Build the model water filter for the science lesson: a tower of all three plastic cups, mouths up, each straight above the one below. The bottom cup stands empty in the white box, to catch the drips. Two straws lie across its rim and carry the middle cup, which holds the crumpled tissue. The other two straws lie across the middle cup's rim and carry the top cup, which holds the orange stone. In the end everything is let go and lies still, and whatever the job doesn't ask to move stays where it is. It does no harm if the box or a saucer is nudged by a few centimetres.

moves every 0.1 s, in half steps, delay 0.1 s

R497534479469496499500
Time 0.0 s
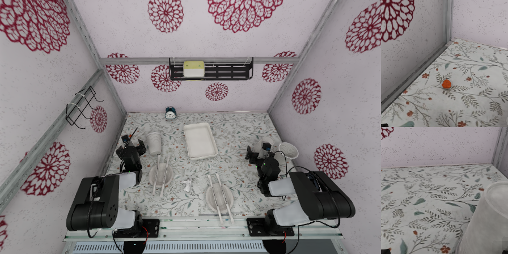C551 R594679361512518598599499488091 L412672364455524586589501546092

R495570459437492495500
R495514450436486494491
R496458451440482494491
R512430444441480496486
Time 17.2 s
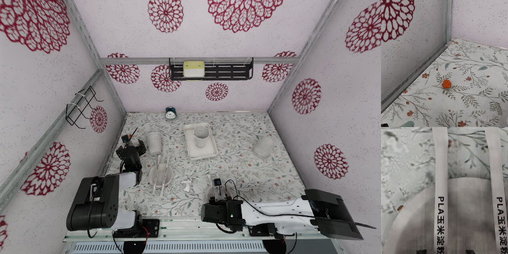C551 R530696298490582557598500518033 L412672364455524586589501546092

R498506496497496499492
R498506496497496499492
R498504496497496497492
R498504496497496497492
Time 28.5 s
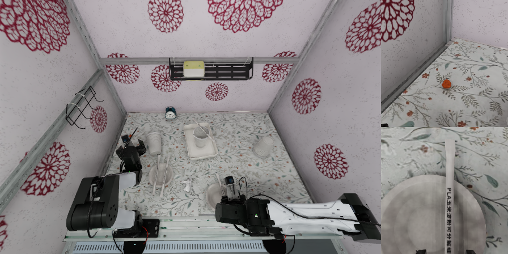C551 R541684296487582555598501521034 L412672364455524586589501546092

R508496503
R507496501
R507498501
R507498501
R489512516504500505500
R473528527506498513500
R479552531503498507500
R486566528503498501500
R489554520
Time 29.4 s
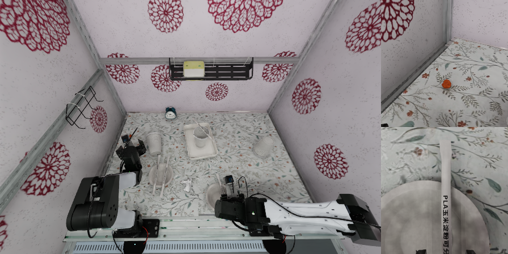C551 R542690299488582556598502519034 L412672364455524586589501546092

R490540513500496500500
R485516507
R486506502
R488504499499496503495
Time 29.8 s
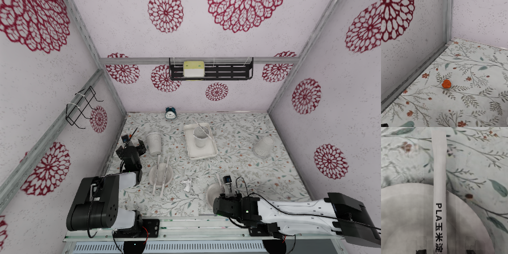C551 R542696301489581557598500518034 L412672364455524586589501546092

R493504499498496501495
R495504498499496498492
R497504497499496498492
R497504499499496498492
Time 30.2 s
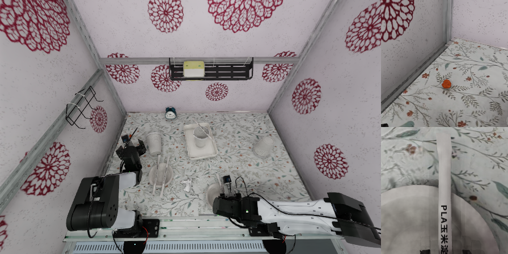C551 R541696301488581557598502518026 L412672364455524586589501546092

R497504499499496498492
R497504497499496498492
R497504497499496498492
R499504498499496498493
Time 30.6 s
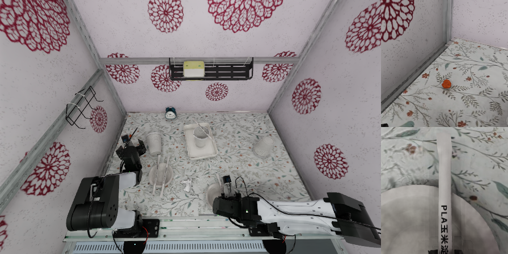C551 R541696301488581557598502519014 L412672364455524586589501546092

R499504498499496498495
R497504499499496498495
R497504497497496499495
R497504497497496499495
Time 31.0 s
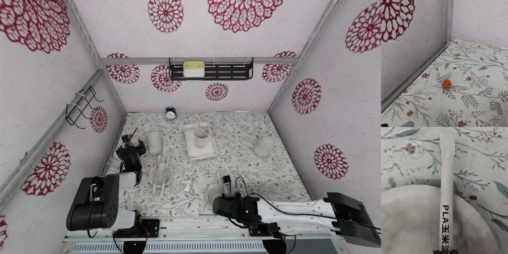C551 R541696301488581557598501519009 L412672364455524586589501546092

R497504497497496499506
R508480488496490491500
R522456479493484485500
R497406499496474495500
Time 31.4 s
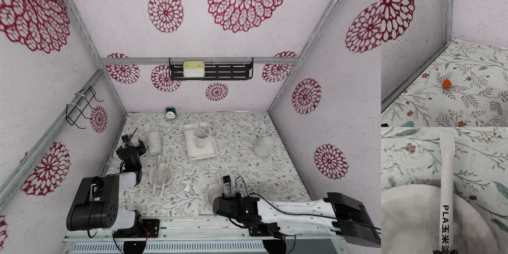C551 R542695301489582557598500520009 L412672364455524586589501546092

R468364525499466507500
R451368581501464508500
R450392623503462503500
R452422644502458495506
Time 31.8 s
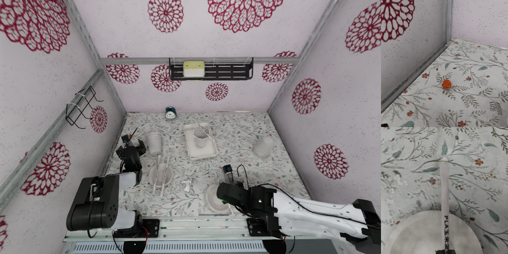C551 R538676310480580556596505527005 L412672364455524586589501546092

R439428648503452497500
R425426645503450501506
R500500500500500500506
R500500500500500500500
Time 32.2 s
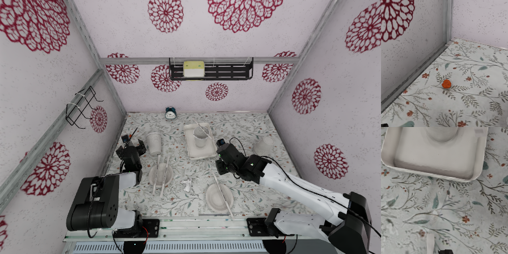C551 R535667334479582554593501536001 L412672364455524586589501546092

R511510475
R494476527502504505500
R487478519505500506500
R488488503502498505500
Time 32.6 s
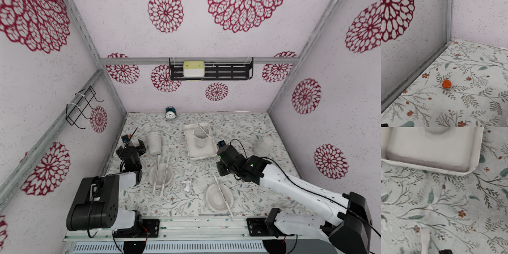C551 R537670331482583552594499534000 L412672364455524586589501546092

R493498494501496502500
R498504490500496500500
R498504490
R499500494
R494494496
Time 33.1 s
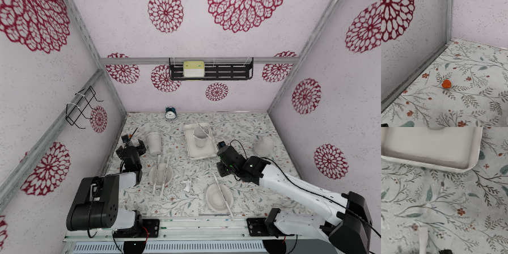C551 R538672331483584551594499534000 L412672364455524586589501546092

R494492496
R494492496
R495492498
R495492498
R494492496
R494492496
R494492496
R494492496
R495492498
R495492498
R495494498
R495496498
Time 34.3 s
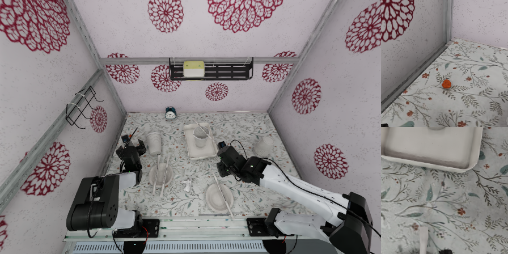C551 R538671330482584551594499535000 L412672364455524586589501546092

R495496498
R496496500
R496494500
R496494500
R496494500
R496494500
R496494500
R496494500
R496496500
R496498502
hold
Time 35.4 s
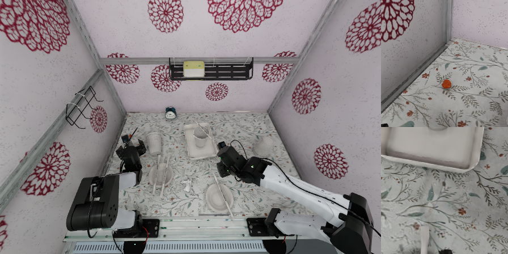C551 R538671330482584552594499535000 L412672364455524586589501546092

hold
R508502483499508498514
R519506463498516496507
R530508425501520497511
R540512399501524497507
R536514385503520501518
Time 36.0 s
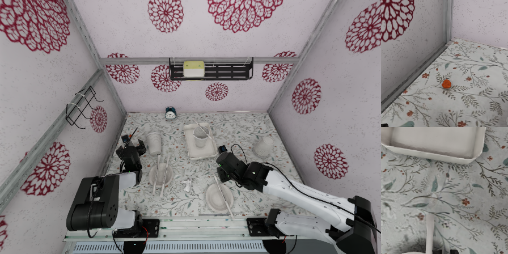C551 R538671325482583552594499534009 L412672364455524586589501546092

R526512387503518503512
R518530409503512503514
R511546427503510501509
R516560467501512497506
